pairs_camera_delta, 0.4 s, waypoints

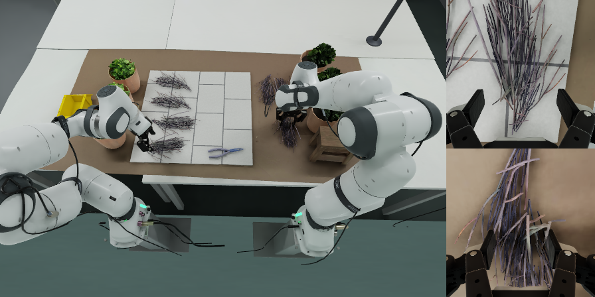R 313 -119 1205, -1 56 83, 99 11 -6, 58. L -318 -27 1115, 21 49 85, 4 86 -51, 87. Camera 1036, 0 -45 -89

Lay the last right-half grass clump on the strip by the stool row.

R: position x=+0 y=+0 z=+0 grip=+13 | L: position x=+0 y=+7 z=+15 rotation rx=+0.1 ry=+0.0 rz=+0.0 grip=+1
